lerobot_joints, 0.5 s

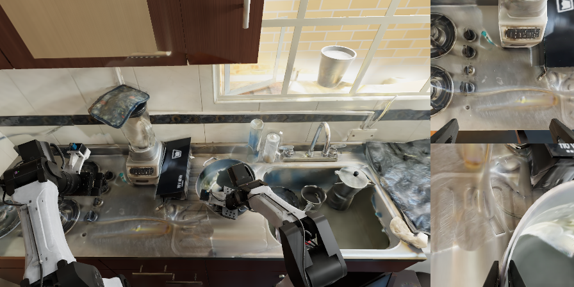R joints 22 89 56 -32 -29 -60, 292 -33 283, 16 59 -79, 99 -7 14, 11. L joints 33 76 90 -76 17 29, 271 357 466, 53 0 -85, 0 -100 0, 94. Camera -116 -62 1043, 70 4 -71, 2 -100 -3
{"right_j1.pos": 22.3, "right_j2.pos": 89.2, "right_j3.pos": 56.1, "right_j4.pos": -32.1, "right_j5.pos": -28.7, "right_j6.pos": -60.1, "right_grip.pos": 12, "left_j1.pos": 32.8, "left_j2.pos": 76.3, "left_j3.pos": 90.0, "left_j4.pos": -76.0, "left_j5.pos": 17.0, "left_j6.pos": 28.5, "left_grip.pos": 99}

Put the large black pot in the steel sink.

{"right_j1.pos": 22.3, "right_j2.pos": 86.0, "right_j3.pos": 58.8, "right_j4.pos": -33.4, "right_j5.pos": -28.7, "right_j6.pos": -60.6, "right_grip.pos": 0, "left_j1.pos": 32.8, "left_j2.pos": 76.3, "left_j3.pos": 90.0, "left_j4.pos": -76.0, "left_j5.pos": 17.0, "left_j6.pos": 28.5, "left_grip.pos": 100}
